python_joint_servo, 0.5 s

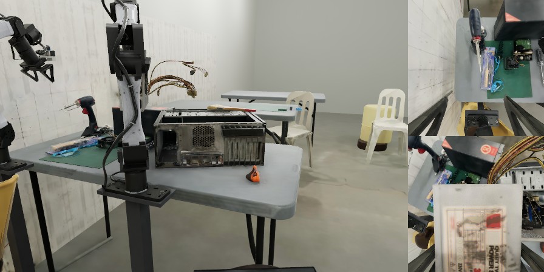R joints 35 88 115 -87 3 10, 271 -132 354, 45 26 -86, 42 -91 -6, 88. L joints 13 77 100 -85 6 12, 270 354 328, 48 0 -88, -1 -100 -1, 92. Camera -613 -773 393, 90 35 -26, 37 -93 0
right.servo_j([0.603, 1.535, 2.010, -1.513, 0.046, 0.175])
right.gripper.move(0.088)
left.servo_j([0.219, 1.341, 1.743, -1.490, 0.111, 0.204])
left.gripper.move(0.092)

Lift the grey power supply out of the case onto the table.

right.servo_j([0.785, 1.158, 1.305, -1.338, 0.237, 0.504])
right.gripper.move(0.049)
